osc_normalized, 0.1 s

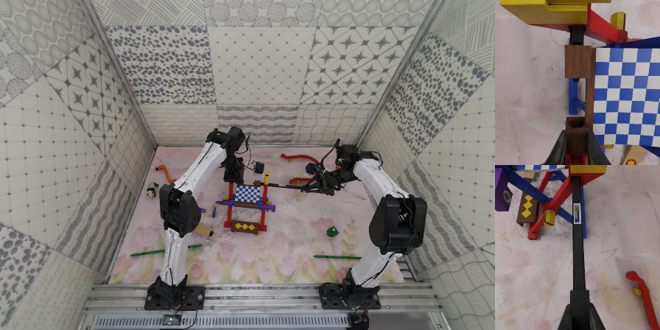R 353 -193 164, 8 71 -70, 99 -11 0, 16. L 382 83 177, 3 -27 -96, -99 10 -6, 20. Camera -118 57 881, 64 -1 -77, 0 -100 0

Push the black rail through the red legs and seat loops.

[0.002, 0.010, -0.001, 0.000, 0.000, 0.000, 1.00, 0.000, 0.000, 0.000, 0.000, 0.000, 0.000, 1.00]
